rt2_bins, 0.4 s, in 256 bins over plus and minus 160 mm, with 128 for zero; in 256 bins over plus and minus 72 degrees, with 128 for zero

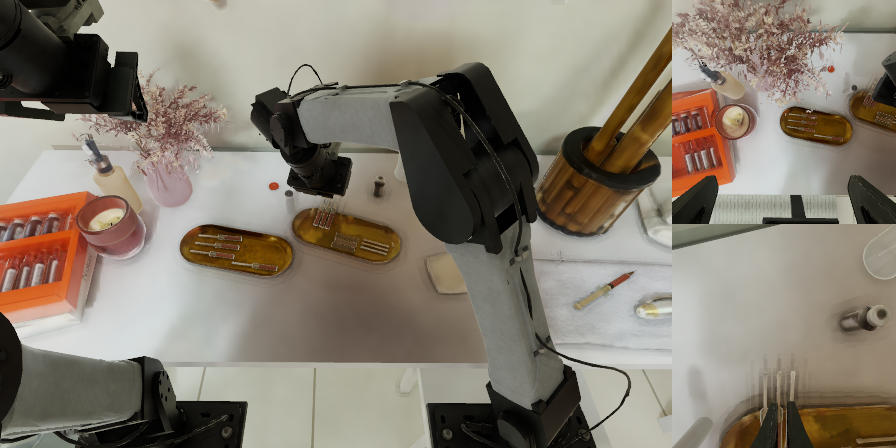R 407 14 62, 42 -23 -88, -31 -94 10, 8. L 271 273 320, 47 1 -88, 0 -100 -1, 92. Camera -89 7 573, 62 0 -78, 1 -100 1

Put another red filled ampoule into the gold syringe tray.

0 128 128 125 128 128 128 233 128 128 128 128 128 128 0
